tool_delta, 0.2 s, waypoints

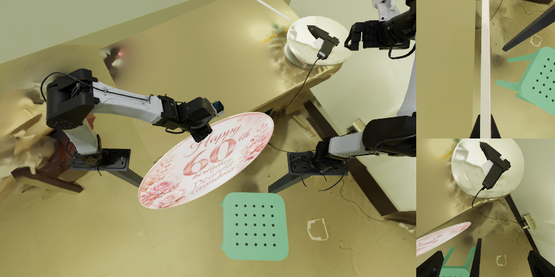R 440 525 488, 1 88 48, 100 -2 0, 95. L -7 804 333, 47 87 12, 50 -15 -86, 6. Camera 839, -1 94 35, 100 1 0

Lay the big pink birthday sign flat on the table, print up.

L527507479495510499494
